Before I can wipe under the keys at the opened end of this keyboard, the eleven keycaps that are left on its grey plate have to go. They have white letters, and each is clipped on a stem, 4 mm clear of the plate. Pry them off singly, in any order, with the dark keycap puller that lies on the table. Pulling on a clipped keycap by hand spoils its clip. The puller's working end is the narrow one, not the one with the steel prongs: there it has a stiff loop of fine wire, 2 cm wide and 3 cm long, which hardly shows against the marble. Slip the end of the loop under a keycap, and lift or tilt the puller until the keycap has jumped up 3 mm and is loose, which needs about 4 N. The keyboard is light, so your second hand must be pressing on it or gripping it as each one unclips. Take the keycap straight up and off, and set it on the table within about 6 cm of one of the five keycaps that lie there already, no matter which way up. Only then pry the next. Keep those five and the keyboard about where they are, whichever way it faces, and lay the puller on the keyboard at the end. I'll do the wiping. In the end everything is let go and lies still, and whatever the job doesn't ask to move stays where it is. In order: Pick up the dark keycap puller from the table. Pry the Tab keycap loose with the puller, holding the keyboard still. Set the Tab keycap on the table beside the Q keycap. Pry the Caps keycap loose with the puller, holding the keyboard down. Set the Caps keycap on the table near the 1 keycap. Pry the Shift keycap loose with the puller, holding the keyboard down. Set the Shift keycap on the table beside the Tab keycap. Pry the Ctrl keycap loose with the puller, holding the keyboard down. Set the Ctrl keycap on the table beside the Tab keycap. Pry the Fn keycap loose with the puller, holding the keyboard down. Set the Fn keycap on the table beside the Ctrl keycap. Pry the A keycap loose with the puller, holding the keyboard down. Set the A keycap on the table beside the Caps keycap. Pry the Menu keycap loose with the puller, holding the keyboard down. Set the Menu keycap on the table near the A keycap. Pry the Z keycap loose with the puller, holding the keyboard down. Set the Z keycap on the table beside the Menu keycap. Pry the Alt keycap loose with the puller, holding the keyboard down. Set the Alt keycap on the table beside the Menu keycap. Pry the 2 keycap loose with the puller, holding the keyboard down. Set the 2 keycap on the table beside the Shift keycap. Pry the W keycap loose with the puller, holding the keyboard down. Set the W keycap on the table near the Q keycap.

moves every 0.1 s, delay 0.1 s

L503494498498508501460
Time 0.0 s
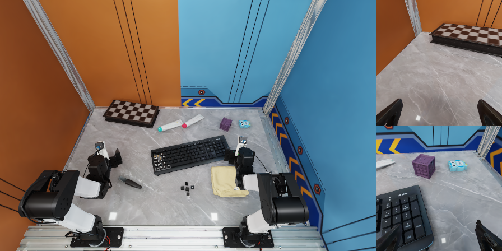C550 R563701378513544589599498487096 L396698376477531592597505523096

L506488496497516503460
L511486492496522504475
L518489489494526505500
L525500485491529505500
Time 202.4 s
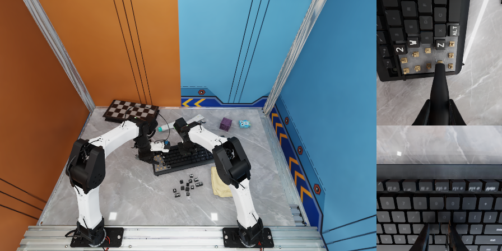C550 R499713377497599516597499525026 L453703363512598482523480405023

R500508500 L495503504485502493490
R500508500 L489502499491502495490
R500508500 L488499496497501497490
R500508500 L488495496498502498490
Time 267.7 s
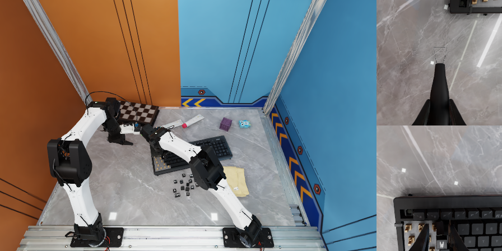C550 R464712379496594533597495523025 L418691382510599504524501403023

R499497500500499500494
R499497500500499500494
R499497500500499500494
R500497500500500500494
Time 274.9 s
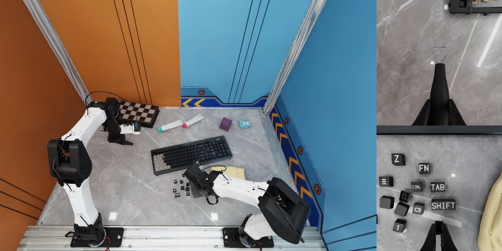C550 R513714331493594534597499524009 L418691382510599504524501403023

R498502500
R499502500
hold
hold
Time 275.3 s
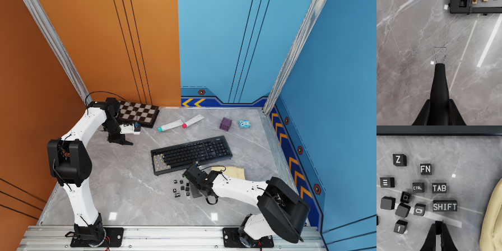C550 R512714331493594534597498525009 L418691382510599504524501403023

hold
hold
hold
hold
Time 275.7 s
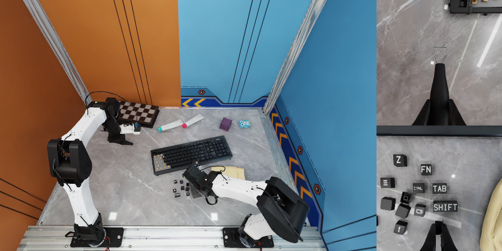C550 R512714332493594535597498525009 L418691382510599504524501403023

R500499500500501500517
R499497500501500501517
R497486502504500504511
R494475504507500508500
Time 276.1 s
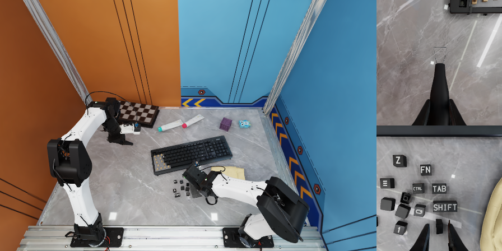C550 R512714332493593535597498524025 L418691382510599504524501403023

R492464507510500511500
R492459508511500513500
R493460515507500508500
R492462521502500503500
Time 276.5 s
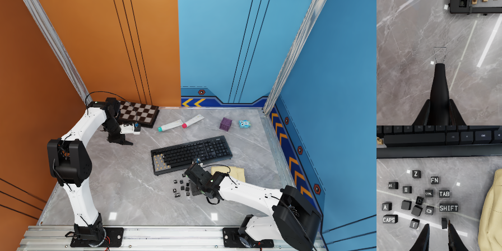C550 R510704334483588544597507525025 L418691382510599504524501403023

R492464525
R490473532497499498500
R491485534494497496500
R490493538491496494500
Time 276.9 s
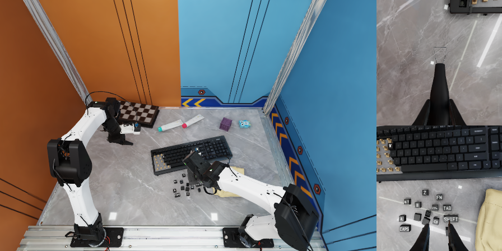C550 R506695344485588545597506522025 L418691382510599504524501403023

R492494527493496496500
R491495527493496497500
R491499529493496497500
R489501539492497497500
